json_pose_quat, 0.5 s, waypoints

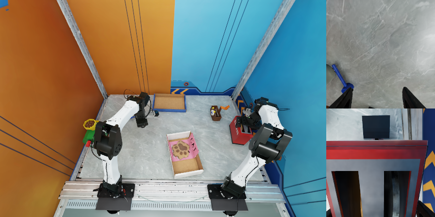R 354 -488 116, 13 -2 -99, -17 -99 0, 92. L 382 189 126, 14 3 -99, -95 -28 -15, 66. Camera -123 40 882, 64 1 -77, 1 -100 0
{"right": {"position": [0.354, -0.488, 0.116], "rotation": [0.005, 0.994, -0.085, 0.063], "gripper": 0.092}, "left": {"position": [0.382, 0.189, 0.126], "rotation": [0.054, -0.799, 0.597, -0.050], "gripper": 0.066}}

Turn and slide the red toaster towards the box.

{"right": {"position": [0.358, -0.486, 0.115], "rotation": [0.007, 0.994, -0.080, 0.067], "gripper": 0.093}, "left": {"position": [0.444, 0.310, 0.096], "rotation": [-0.084, -0.818, 0.548, -0.152], "gripper": 0.065}}
